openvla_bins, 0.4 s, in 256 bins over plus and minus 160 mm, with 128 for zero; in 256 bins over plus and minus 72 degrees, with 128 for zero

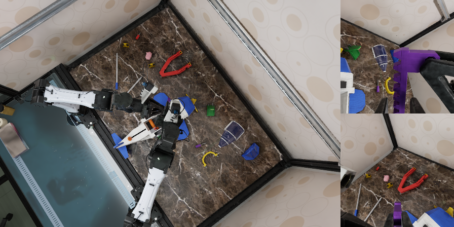R -6 -36 1010, 1 -86 51, 96 15 24, 9. L -38 -20 1052, 95 14 29, 18 52 -84, 24. Camera 1346, 0 -15 -99

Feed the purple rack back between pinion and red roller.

129 128 128 128 128 128 0 99 124 119 128 128 128 65
